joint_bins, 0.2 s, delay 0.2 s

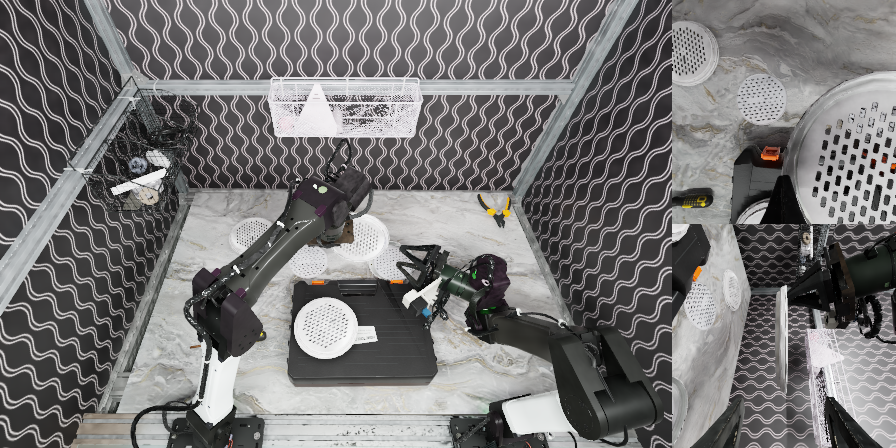R joints 12 82 27 54 -48 -91, 327 -110 210, 51 86 -1, 1 0 100, 62. L joints -38 116 123 -79 -17 -40, 378 66 220, 41 5 -91, 7 -100 -2, 2. Camera -123 48 879, 64 0 -77, 0 -100 0

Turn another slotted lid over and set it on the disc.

128 128 128 128 128 128 167 128 127 127 129 128 128 0
